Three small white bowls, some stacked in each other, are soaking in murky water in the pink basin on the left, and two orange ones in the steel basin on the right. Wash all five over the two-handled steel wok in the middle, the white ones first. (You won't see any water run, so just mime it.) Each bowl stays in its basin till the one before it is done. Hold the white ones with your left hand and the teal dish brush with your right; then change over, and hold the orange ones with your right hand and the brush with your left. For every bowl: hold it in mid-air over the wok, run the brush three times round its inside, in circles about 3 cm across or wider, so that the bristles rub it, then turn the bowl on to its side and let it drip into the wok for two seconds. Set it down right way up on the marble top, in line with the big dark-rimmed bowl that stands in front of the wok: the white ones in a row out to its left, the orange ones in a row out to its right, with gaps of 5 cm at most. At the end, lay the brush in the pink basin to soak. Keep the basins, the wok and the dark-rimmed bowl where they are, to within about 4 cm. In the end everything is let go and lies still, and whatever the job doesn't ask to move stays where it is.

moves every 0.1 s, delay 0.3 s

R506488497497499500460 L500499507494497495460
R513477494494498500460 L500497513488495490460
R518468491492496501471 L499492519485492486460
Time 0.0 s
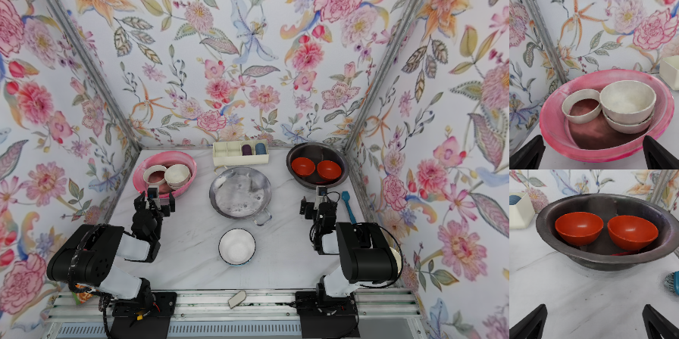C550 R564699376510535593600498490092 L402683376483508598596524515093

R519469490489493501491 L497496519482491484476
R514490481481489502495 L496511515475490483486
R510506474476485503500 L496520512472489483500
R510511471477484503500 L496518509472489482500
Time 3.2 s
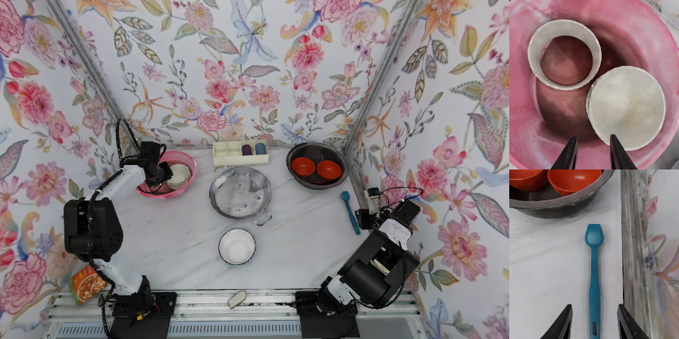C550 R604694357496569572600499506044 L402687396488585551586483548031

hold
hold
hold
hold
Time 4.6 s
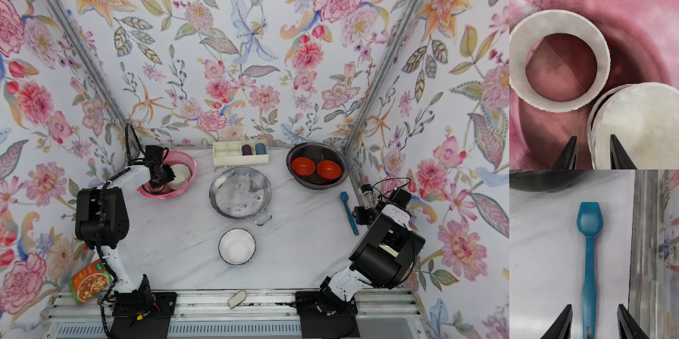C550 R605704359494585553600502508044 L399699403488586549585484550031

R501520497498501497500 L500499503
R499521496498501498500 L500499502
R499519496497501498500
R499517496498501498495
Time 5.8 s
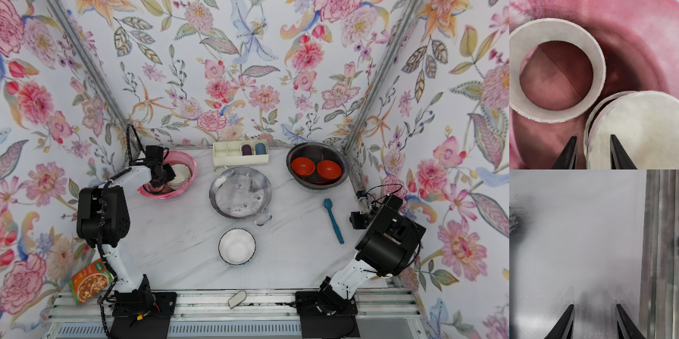C550 R606716360496586551600501507040 L399699405488585552586483548031

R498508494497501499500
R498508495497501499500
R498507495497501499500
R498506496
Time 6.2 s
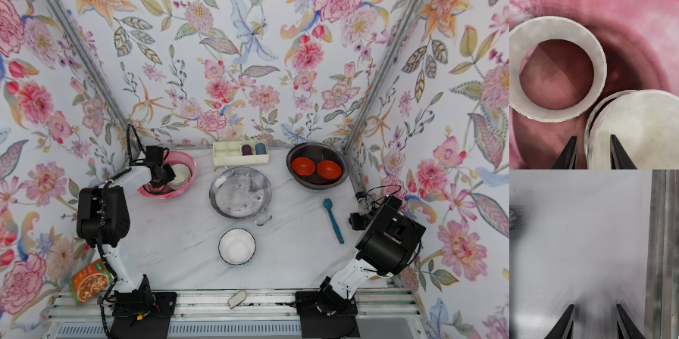C550 R606717359495586550600501507040 L399699405488585551586483548031

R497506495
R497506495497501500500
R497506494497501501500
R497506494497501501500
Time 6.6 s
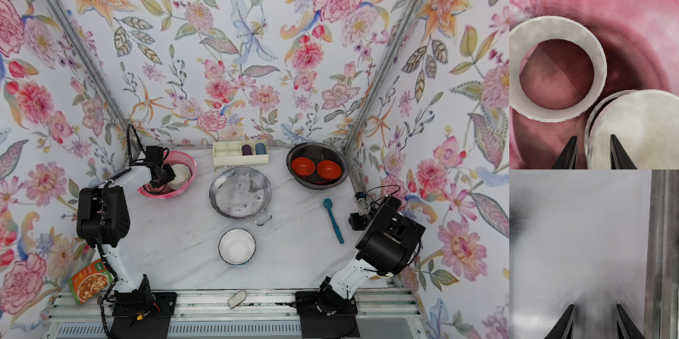C550 R606717360497586550600500507040 L399699404488585551586483548031

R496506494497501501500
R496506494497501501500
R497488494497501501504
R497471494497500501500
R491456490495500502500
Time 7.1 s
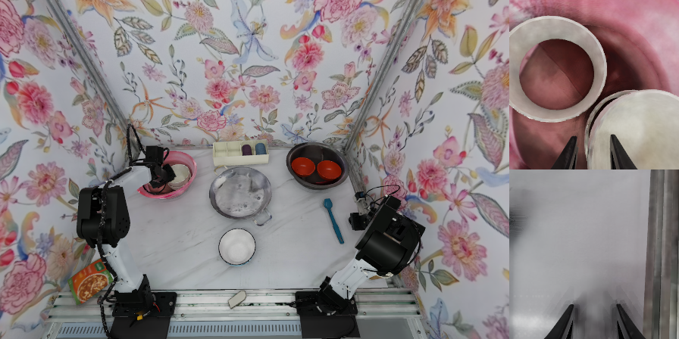C550 R606717360497586550600499507040 L399699404488585551586483548031

R488442491497500501500
R478451488495499499500
R469470482492499500500
R465487479490499501500
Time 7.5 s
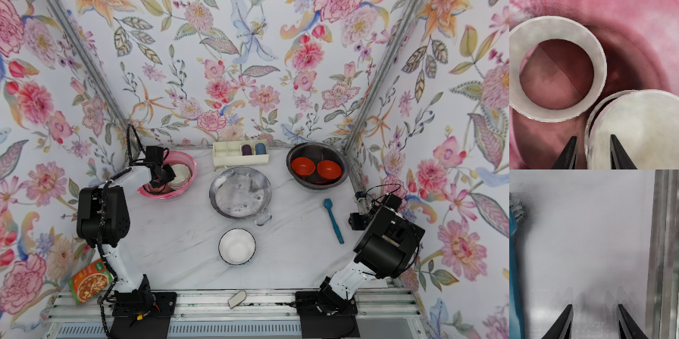C550 R604712357496589546600501507043 L399699404488585551586483548031

R476495482492501501500
R480496484494501501500
R484495489496501500500
R483493491498500500500
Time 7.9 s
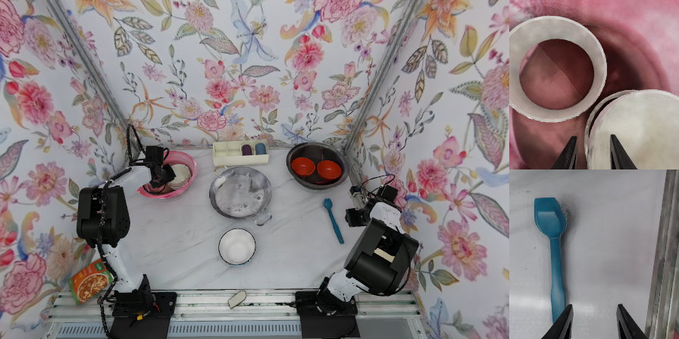C550 R595704354496591540599500511043 L399699404488585551586483548031

R485492493499500500500
R488492494500500499500
R490492496
R491493496500500500500
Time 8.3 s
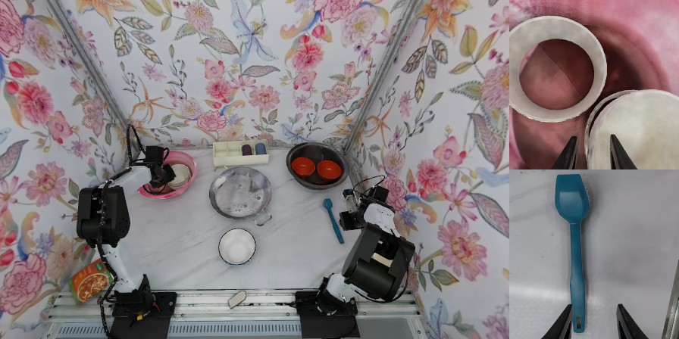C550 R589705351495594534599501512043 L399699404488585551586483548031

R492492497
R492492497500500500500
R492492497
R495492498
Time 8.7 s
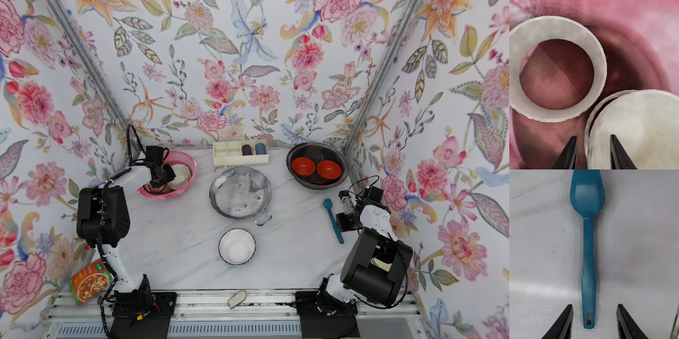C550 R586705349495594533599500513043 L399699404488585551586483548031

R498492499
R499492499
R499492500
R499492500
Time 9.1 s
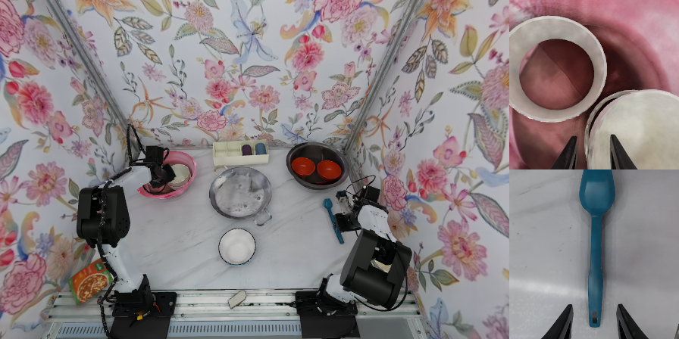C550 R584705349495595531599500514043 L399699404488585551586483548031

R499493500
R499495500
R500497501
R500498501
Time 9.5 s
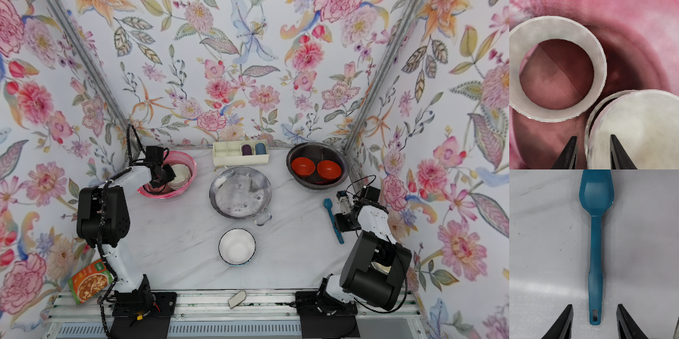C550 R584704348496595532599500514043 L399699404488585551586483548031

R500498502
R500498502
R500498502
R500498502
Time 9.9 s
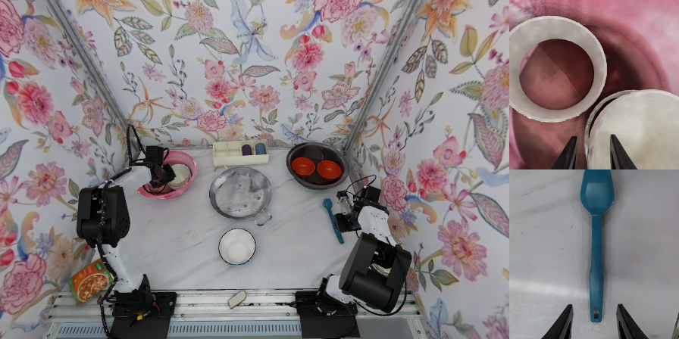C550 R584703348496595532599500513043 L399699404488585551586483548031

R501498502
R501498502
R501498502
R501499502
R503511505502500499500
R505522507503500498500
R505529507504500498500
R502534502501500500500
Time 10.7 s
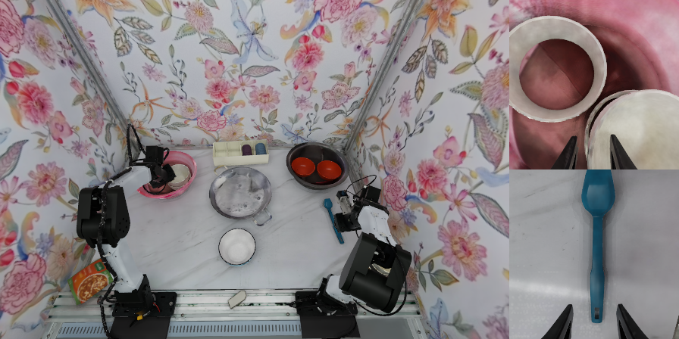C550 R584703348495594533599500513043 L399699404488585551586483548031

R501530501
R502524501
R501521500
R501519498499500500496
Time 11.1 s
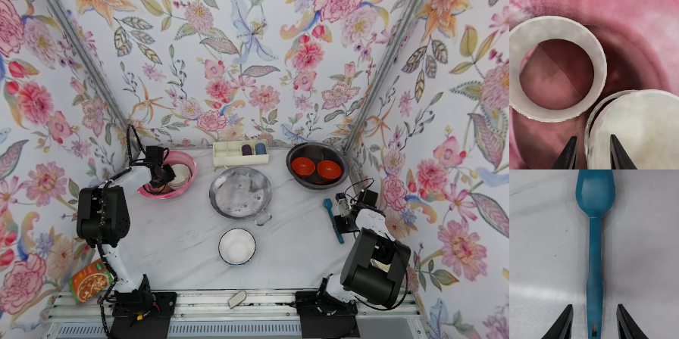C550 R584709350496594535599499514043 L399699404488585551586483548031

R500519498
R500516497
R498517494
R497517492497500501500
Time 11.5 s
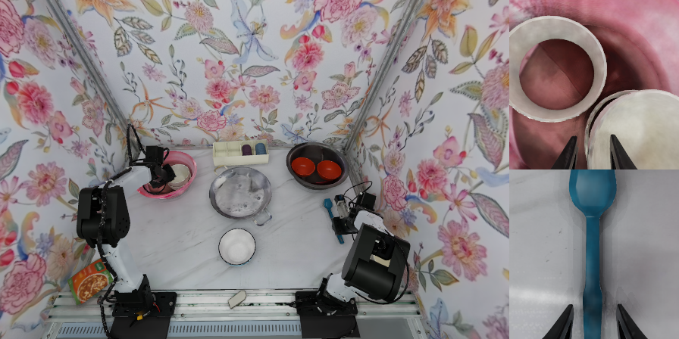C550 R585713351497593536599498513041 L399699404488585551586483548031

R496518491496500502500
R497515492496500502500
R497513493497500501500
R498511493
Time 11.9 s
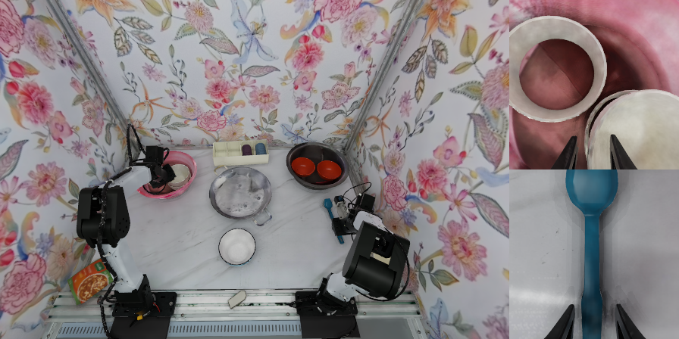C550 R585715350496593536599499513040 L399699404488585551586483548031

R498511493497500501500
R498511493497500501500
R498511493497500501500
R498510494
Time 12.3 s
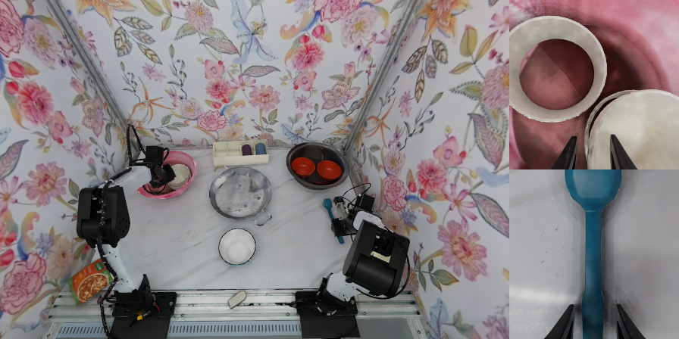C550 R585716350496593536599499513040 L399699404488585551586483548031

R499506496
R499506496
R499506496
R499506496
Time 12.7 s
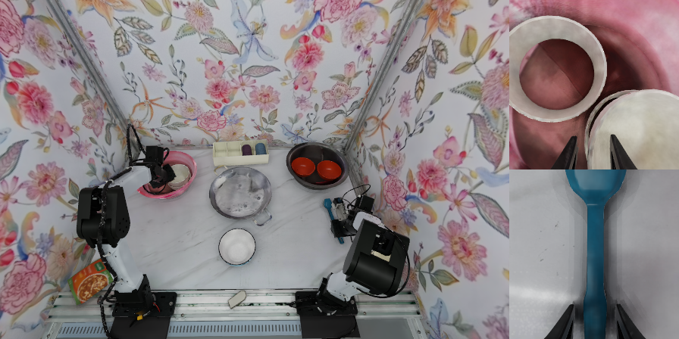C550 R584717350495594535599500513040 L399699404488585551586483548031

R499506496
R499506495
R499506495
R499506495
R499506495
R499506495
R499503495 L500499500499500500469
R499500494 L500499500499500500469
R499500494497500500460 L500499501500500500489
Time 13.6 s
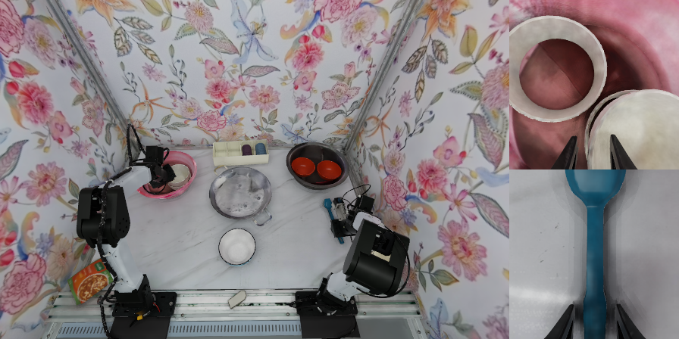C550 R584717350495593535599500513040 L399699404488585551586483548031

R499500495497500500460 L500499501500500500491
R500500495497500500481 L500499502500500500491
R499500495497500500481 L501499502500500500491
R499500495497500500481 L501499501
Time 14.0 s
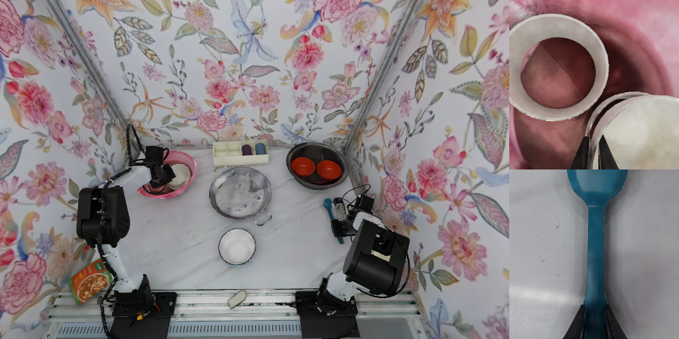C550 R584717350495593535599501513019 L399699404488585551586483549009

R500494495 L500484502
R500488496 L501469502
R500484496 L501460503
R500486497 L501453503
R501487500 L501448501503501500491
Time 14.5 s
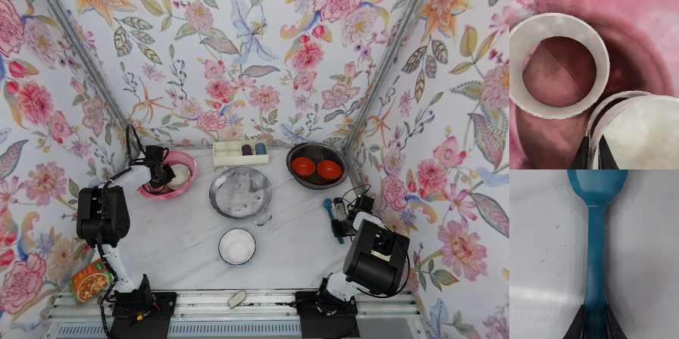C550 R584717349494594535599501513019 L399698404487586549586484549009

R503488503502500498490 L501448501504501500491
R503489505503500498490 L504445501506509502491
R503489505503500497490 L508444500508517505491
R504489505503500497490 L522455498510523507491
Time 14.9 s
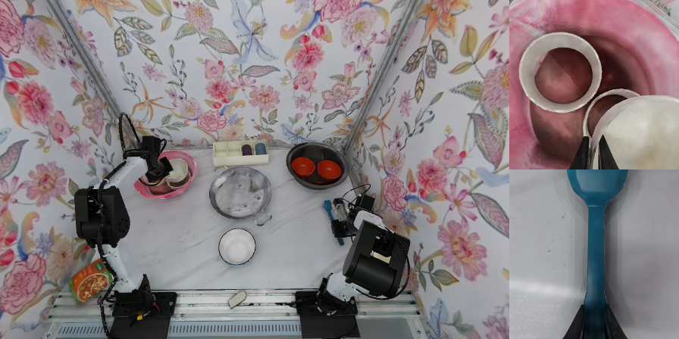C550 R583716347493595531599503513019 L399688404487587547586485549009

R504490506503500498490 L536466498511526507491
R504492507503500498490 L533477500510520505491
R502495506 L541487502510521505491
R501498503 L542491504511521505491
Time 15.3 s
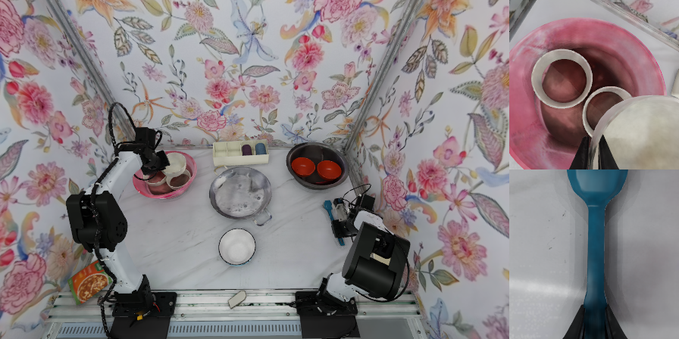C550 R583715347494595531599502513019 L401676403490585552592488538009

R501499502 L535490505511518504491
R487500507501503500490 L537484506513518503491
R473499512501506500490 L537480508515518503491
R464500514501508500490 L537481506514518503491
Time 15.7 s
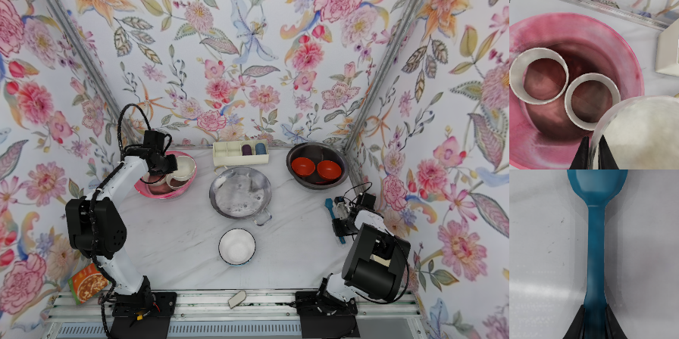C550 R584713348495595532599501513019 L412677400496584554598493518009

R461502512501509501490 L540482506514519503491
R462505508500509501490 L540482506514519503491
R461506508499508501490 L539483505514519503491
R474505505500507500490 L530482506512515501491
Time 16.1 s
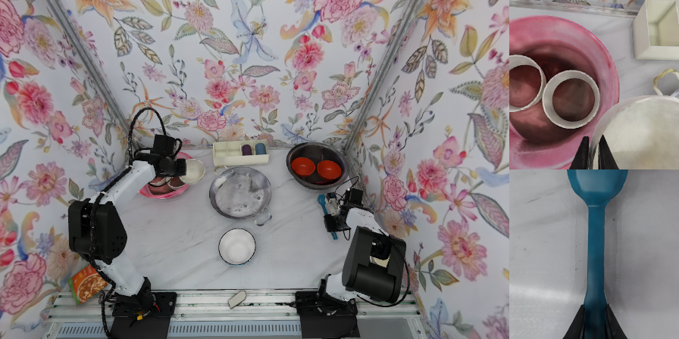C550 R575712353496594534599499513019 L422677399502582558600497501009

R474505506500506500490 L530481506513514501491
R471505509500505500490 L532481506513515501491
R463505512500503500490 L537482504513517501491
R471505511500503500490 L532482505512515500491
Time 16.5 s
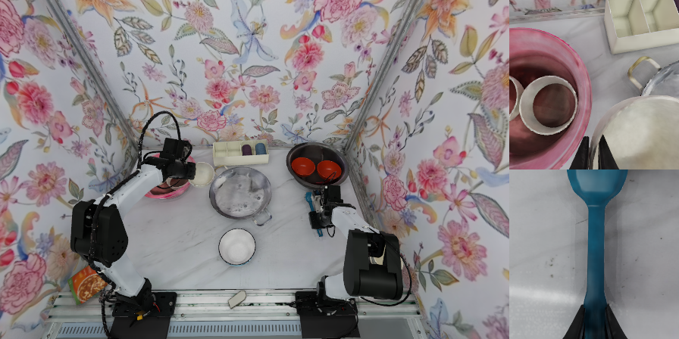C550 R563712355496594534599500511019 L432678398508580560599502484009

R474507512501503500490 L536482504513517501491
R474510512501502500490 L541483504514519502491
R477511511 L539484503513518501491
R485508510501501500519 L544484502513520501491
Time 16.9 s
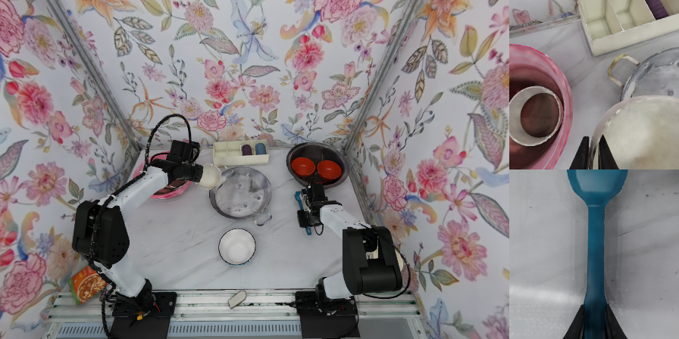C550 R551712357495594533599501512019 L440678397514578561595506471009

R496504508502503500519 L546486503513521502491
R500503507502503499516 L540487504512518501491
R499502505507501500500 L545490503512520501491
R499500504513499501500 L548492504511521502491
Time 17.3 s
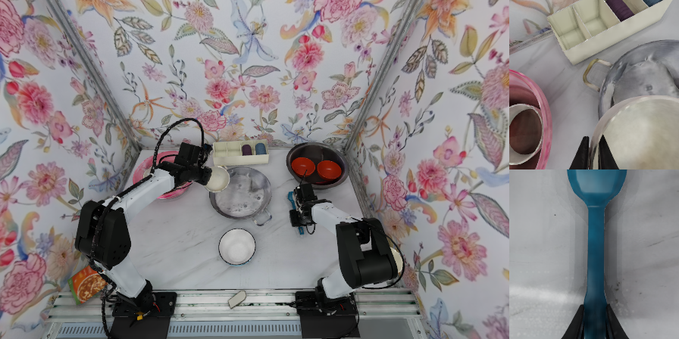C550 R545714359495594533599501513028 L451678395521576562588512455009

R499500501513499501500 L542494506510519501491
R499496502517499501500 L547494505510521502491
R498492508521499502500 L550490506512522501491
R498494507519499502500 L546485508513519500491
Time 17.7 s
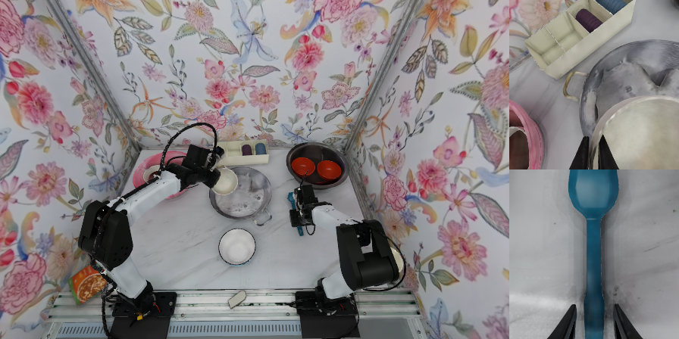C550 R545714359495592539599501512036 L461677393528574561578519440009

R498491509521500502500 L536484509511514497491
R497486512525500502500 L522485510509508496491
R497484510528500503500 L515484512508505495491
R498480510530500503500 L513485513508503495491
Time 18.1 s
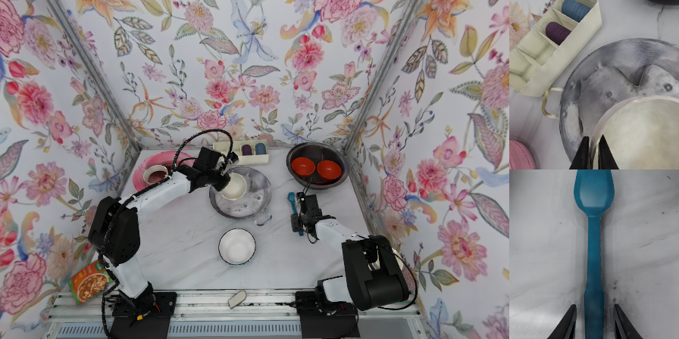C550 R545713358493585552599501512036 L472680391535574557565525428009

R498490509522500502500 L513485513507503494491
R498499508514500501500 L513485513507502494491
R498505506507500500500 L511486511506502495491
R499506504504500500500 L508489508505501496491
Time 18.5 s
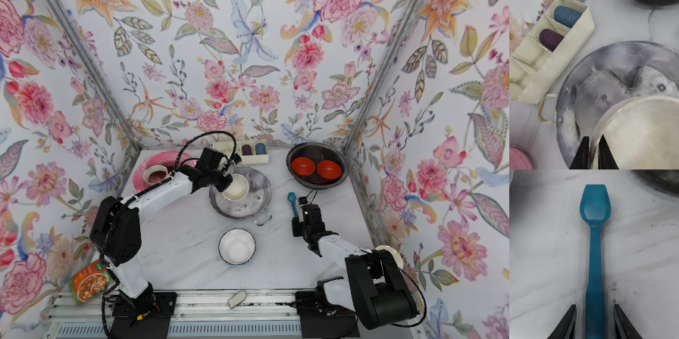C550 R545712358491572568599501513036 L474679391537574557561527426009

R500508502503500500500 L505493505503501497491
R500509502503500500500 L503496503
R500509501
R500508500
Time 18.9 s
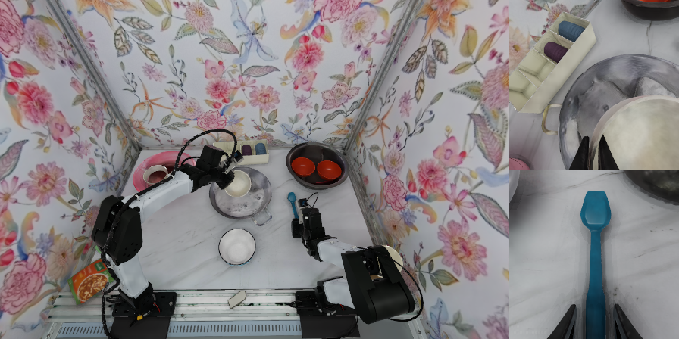C550 R545713359490568573599501513036 L476676393540570559561528426009

R500506499502500500500
R501508498501500499500
R501510496499500499500
R501511496
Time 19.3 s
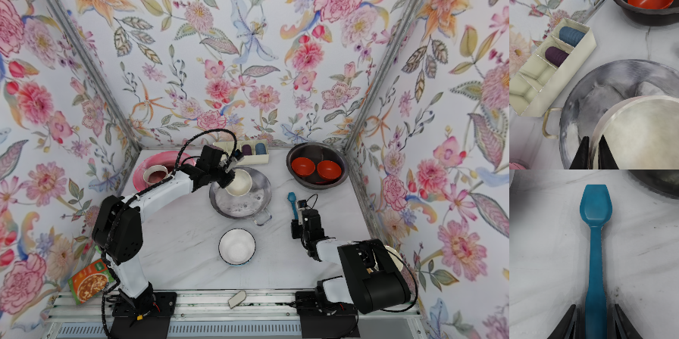C550 R545715359490568573599501513036 L477676394542568560561528426009

R501509496
R501509495
R501509494
R501509494
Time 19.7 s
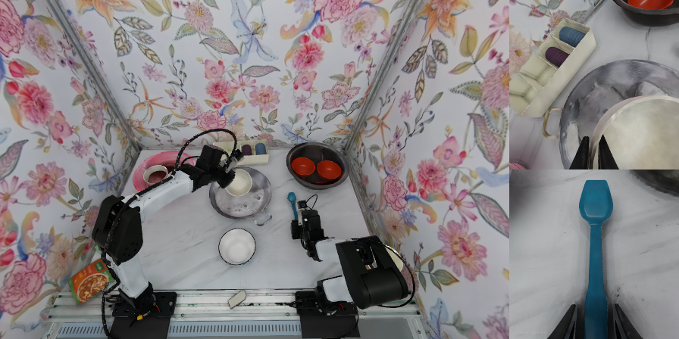C550 R545716359490568573599501513036 L477676394542568560561528426009

R501509494
R501509494
R502509493497500499500
R502509493496500499500
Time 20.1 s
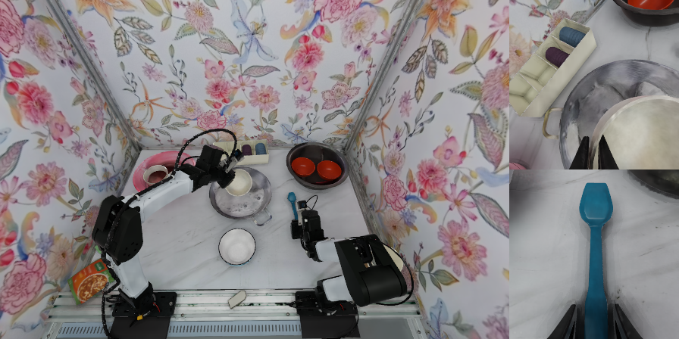C550 R545716359490567574599501513036 L477676394542568560561528426009

R502509493495500499500
R502509493495500499500
R502509493495500499500
R502508493495500499500
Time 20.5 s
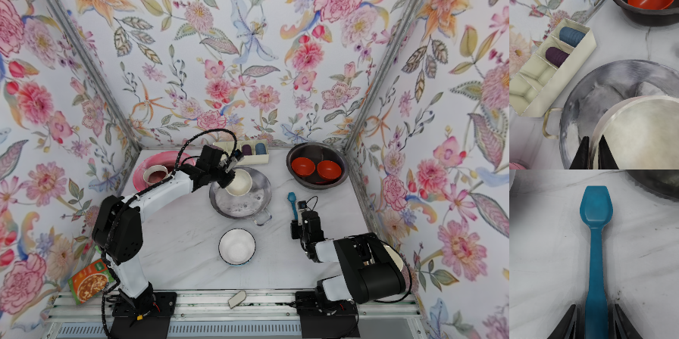C550 R544716360490565575599501513036 L477676394542568560561528426009

R502508493495500499500
R502508493495500499500
R501508493496500499500
R502507494496500499500
R502504493495500499500
R502501492495500499500
R502501493495500499463
R502502493496500499463
R502501497498500499482
R502501497498500499481
R502501497498500499481
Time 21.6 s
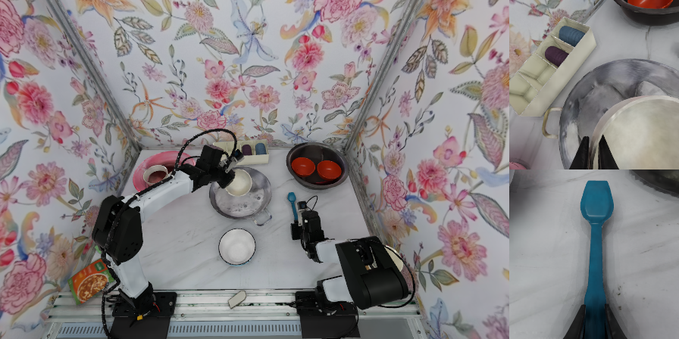C550 R544716358490567573599501513019 L477676394542569560561527426009

R502486497
R501471498 L500500500
R500458500 L499501500500499500491
R498461507503500500490
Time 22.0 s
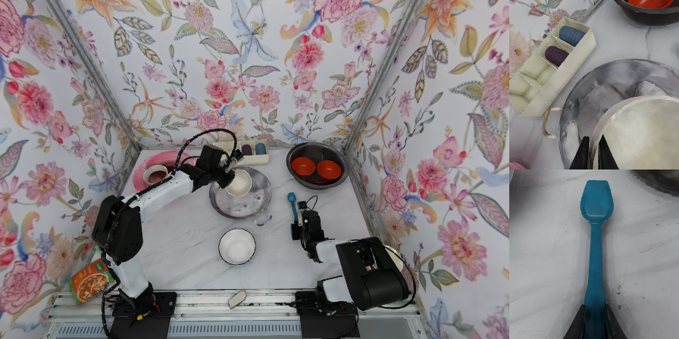C550 R545716358490568572599501513019 L477676394542569560561527426009

R497451515508500501490
R497444517510500502490
R496431521512500503490
R495437524514500503490
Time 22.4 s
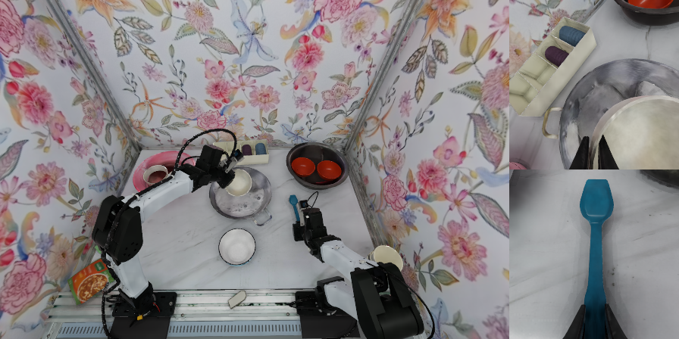C550 R546712353492576565599499513019 L477676394542569560561527426009

R495454522513500503490
R496471518512500503490
R496472520513500503490
R495469524515500503490
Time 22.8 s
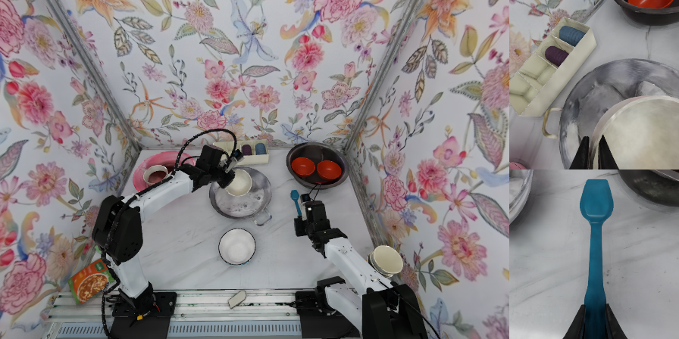C550 R546702353492576565599499513019 L477676394542569560561527426009

R494468525516500504490
R494468525516500504490
R495469525515500503490
R495473522514500503490
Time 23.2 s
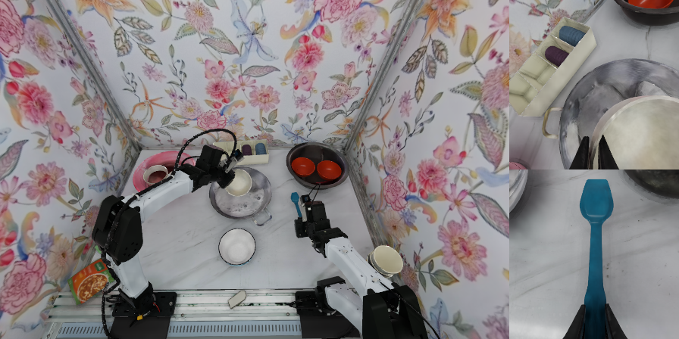C550 R546702351493578562599499513019 L477676394542569560561527426009

R488469513506502506490
R481465502499504510490
R478463496494505512490
R478469487488507513490
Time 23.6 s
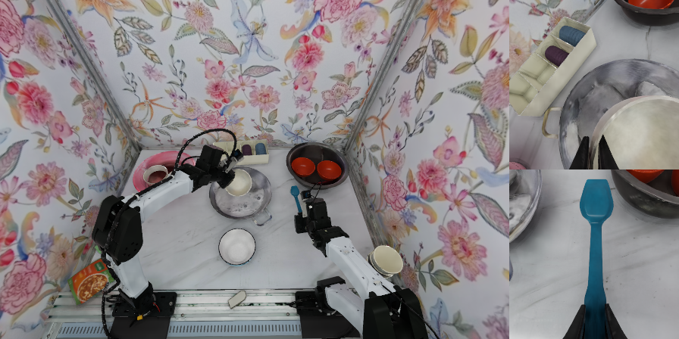C550 R545697355491573568599500513019 L477676394542569560562527426009

R480478479482508513490
R480484477480507512490
R480486476479507512490
R479487475478507513490
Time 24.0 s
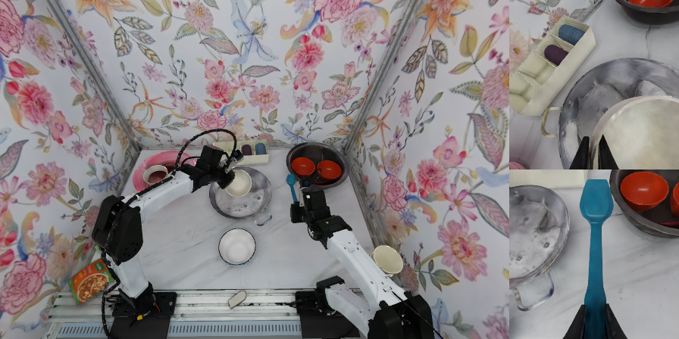C550 R538681357485571569599511511019 L477676394541569560562527426009

R479487476478507512490
R478484477479507513490
R477483476478507513490
R479485476479507512490
